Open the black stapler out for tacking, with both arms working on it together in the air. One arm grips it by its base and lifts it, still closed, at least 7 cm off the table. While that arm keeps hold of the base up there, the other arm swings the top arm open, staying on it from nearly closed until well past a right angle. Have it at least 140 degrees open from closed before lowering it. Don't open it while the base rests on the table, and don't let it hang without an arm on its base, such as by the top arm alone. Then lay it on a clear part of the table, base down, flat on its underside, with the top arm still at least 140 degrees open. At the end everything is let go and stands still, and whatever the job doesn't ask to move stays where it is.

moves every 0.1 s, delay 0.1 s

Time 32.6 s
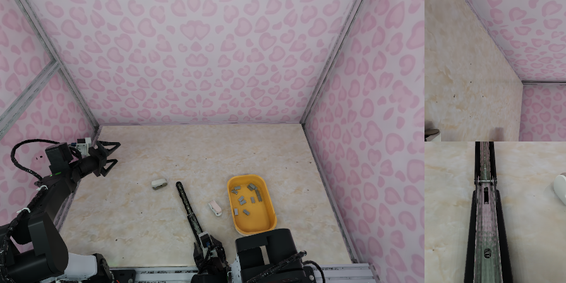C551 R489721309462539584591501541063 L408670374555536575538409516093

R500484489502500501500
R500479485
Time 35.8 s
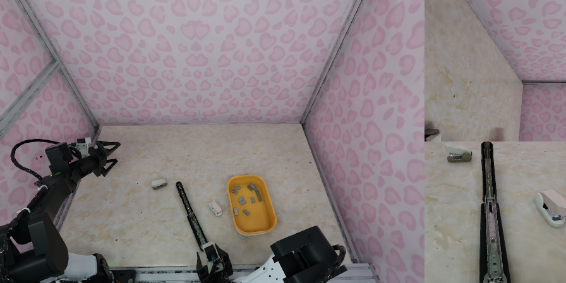C551 R493705296463537585592500540063 L408670374555536575538409516093

hold
hold
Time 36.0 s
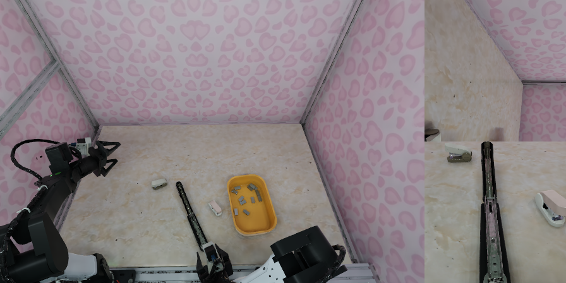C551 R493705296463537585592500540063 L408670374555536575538409516093

done
